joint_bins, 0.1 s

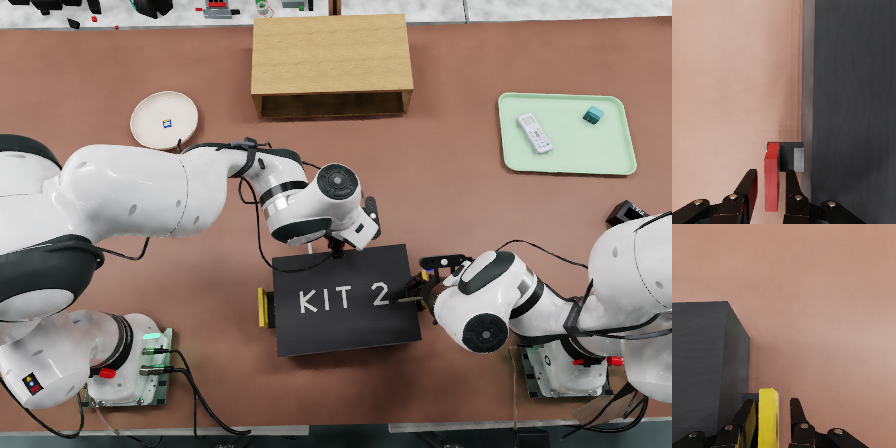R joints 76 -7 -2 -165 -65 154 130, 129 -198 80, 42 4 -90, 9 -100 0, 31. L joints -55 20 -11 -124 8 143 13, 231 17 85, 0 1 -100, -100 -8 0, 26. Camera -57 17 1048, 33 0 -94, -2 -100 0

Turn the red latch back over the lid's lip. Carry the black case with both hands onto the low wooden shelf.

128 128 128 128 129 127 128 1 128 128 128 128 128 128 128 1
